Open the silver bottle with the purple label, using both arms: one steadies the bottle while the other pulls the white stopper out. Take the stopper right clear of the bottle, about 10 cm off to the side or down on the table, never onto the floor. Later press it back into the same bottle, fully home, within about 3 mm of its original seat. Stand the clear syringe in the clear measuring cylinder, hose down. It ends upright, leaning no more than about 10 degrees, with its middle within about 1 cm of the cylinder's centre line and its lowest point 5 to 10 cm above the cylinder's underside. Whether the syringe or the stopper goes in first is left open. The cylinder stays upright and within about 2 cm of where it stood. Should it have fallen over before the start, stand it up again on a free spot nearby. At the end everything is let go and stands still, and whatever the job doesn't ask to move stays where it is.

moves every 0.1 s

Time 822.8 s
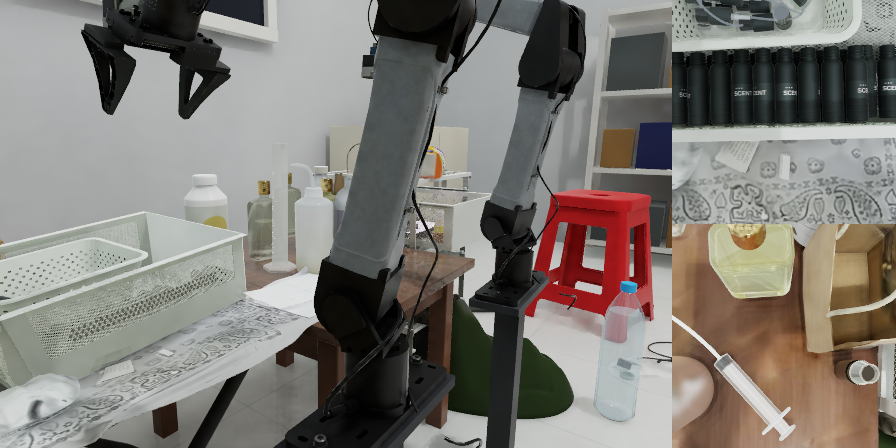C511 R525488493460587529557499582092 L446490381461588527558501581092

R494503489499497499490 L507501513501505504500
R487507479498495498490 L514502527503510507500
R486508475498494498494 L518499531504512509500
R488509473498495498489 L522496530505511510500
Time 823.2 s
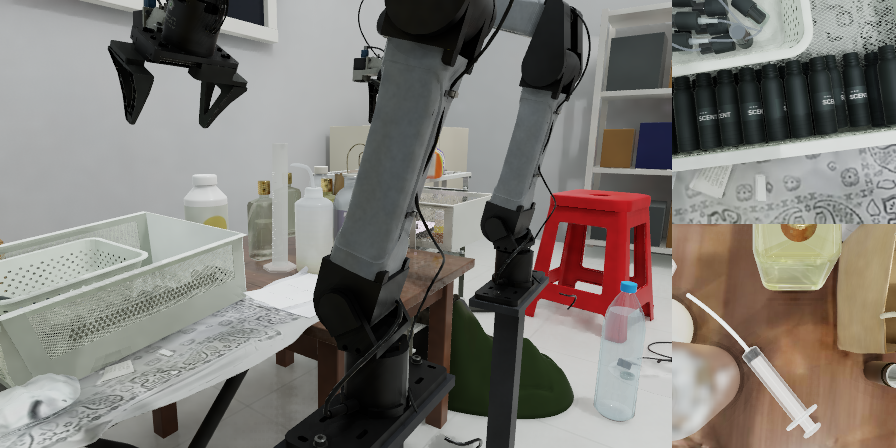C511 R521491487459588524550500586080 L450493390460585534568503573092

R490509471499495498489 L522496531506511511500
R491506473500496499494 L521498528506510510500
R492506474501496500489 L522499528506509509500
R492508474501496500489 L523499530507510509500
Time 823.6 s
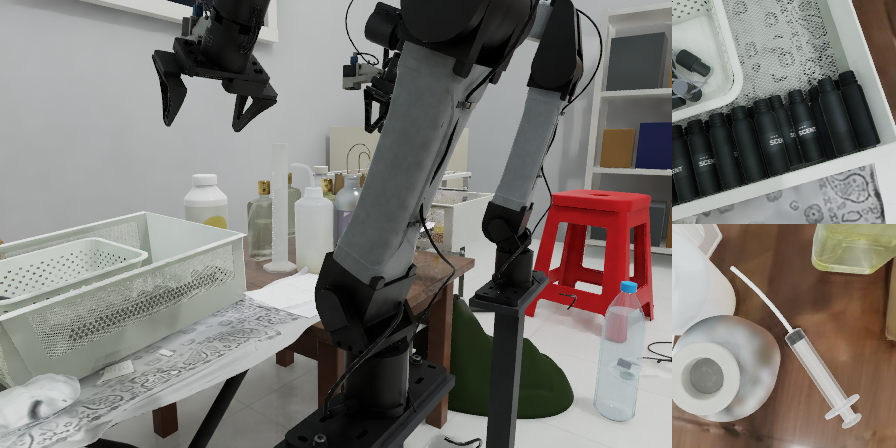C511 R517495476461590518543501591065 L457493401457578545578507562092

R492509476501497500495 L522499527507509508500
R492513481501498500493 L523500526508509508500
R492518484501499500493 L524500527510509508500
R493519486501499500500 L524500526509509508500
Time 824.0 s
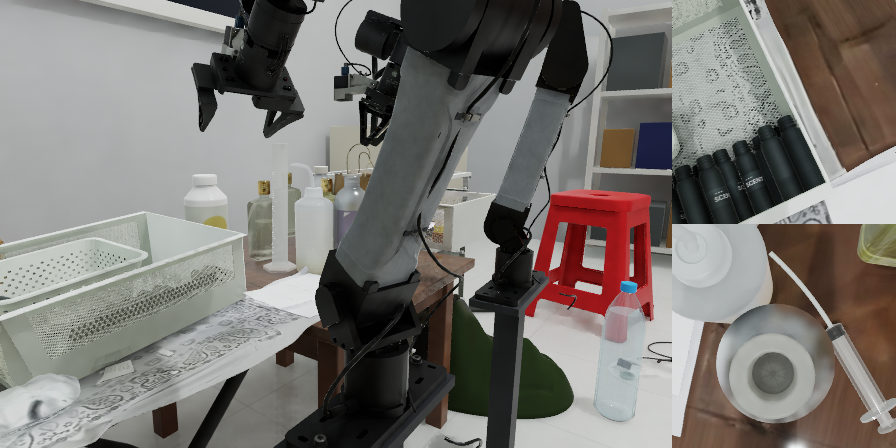C511 R514502469462591514537501593056 L465495412458570558585509552092

R497510492 L526501525509508507500
R500501498 L527501526510508507500
R500495501502502503500 L527501525511508506500
R500495501502501503500 L527501524511507505500
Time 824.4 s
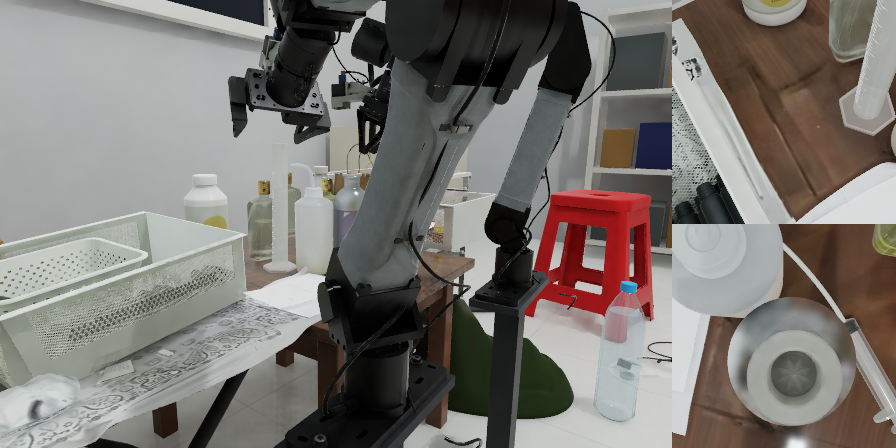C511 R513504467463592514537501593056 L474497423461560570591511541092

R500495501502501503500 L529502524512507505500
R500496501502501503500 L530503523512507505500
R500495501502501503500 L531504521512507504500
R500496501502501502500 L531504520513506503500
